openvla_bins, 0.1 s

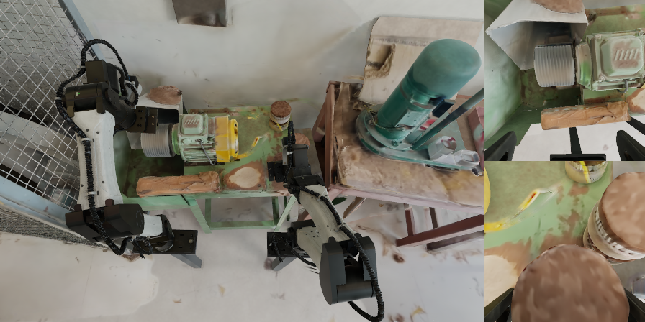R 151 15 919, -9 -21 97, 99 -13 6, 93. L -297 -105 741, 2 6 100, 100 4 -2, 94. Camera 896, -1 -47 -88

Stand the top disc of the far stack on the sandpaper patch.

128 124 122 129 127 128 255 128 128 128 128 128 128 255
